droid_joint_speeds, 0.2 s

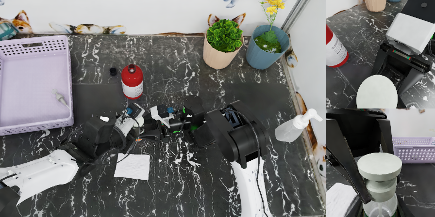R joints 20 136 56 71 -77 -8, 335 4 53, -16 99 -3, 99 16 -1, 45. L joints -38 96 42 21 8 5, 333 9 92, 57 -62 -54, -74 -67 -1, 35. Camera -4 2 858, 45 -9 -89, -5 -100 7

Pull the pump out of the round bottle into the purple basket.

[0.00, 0.00, 0.00, 0.01, 0.00, 0.00, 1.00, -0.35, 0.03, 0.03, -0.03, -0.92, -0.57, 1.00]
